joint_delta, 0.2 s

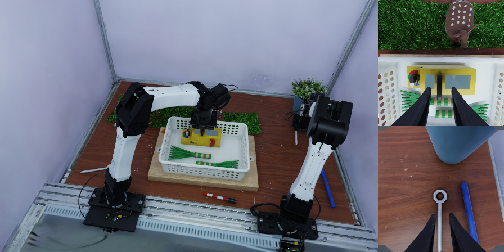R joints -14 115 74 -18 -4 -6, 469 -411 39, 52 -6 -85, -12 -99 0, 28. L joints -47 111 93 -58 -15 -48, 315 26 125, 35 0 -94, 4 -100 1, 39. Camera -440 -13 882, 70 9 -71, 15 -99 1

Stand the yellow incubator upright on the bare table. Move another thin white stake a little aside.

R503529483528501508501 L504509479523506506501
